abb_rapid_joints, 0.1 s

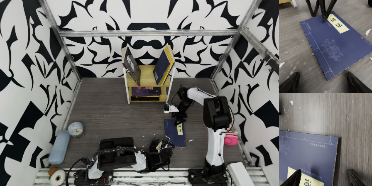R joints 11 125 91 -71 -23 -80, 329 -177 27, -32 35 -88, 94 1 -34, 75. L joints -82 115 41 36 -40 -27, 168 -89 12, 72 -49 -48, -57 -82 -1, 81. Camera -120 67 891, 62 -1 -78, -1 -100 0
T_ROB_R: MoveAbsJ [10.6,124.9,90.9,-71.2,-23.4,-80.0], vmax, fine, tool0;
T_ROB_R: g_MoveTo 75.4;
T_ROB_L: MoveAbsJ [-81.9,115.1,40.9,35.5,-40.1,-26.7], vmax, fine, tool0;
T_ROB_L: g_MoveTo 80.7;

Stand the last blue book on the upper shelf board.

T_ROB_R: MoveAbsJ [11.0,123.6,89.9,-73.2,-22.1,-79.0], vmax, fine, tool0;
T_ROB_R: g_MoveTo 75.6;
T_ROB_L: MoveAbsJ [-80.9,113.1,41.3,32.4,-38.9,-25.7], vmax, fine, tool0;
T_ROB_L: g_MoveTo 81.0;
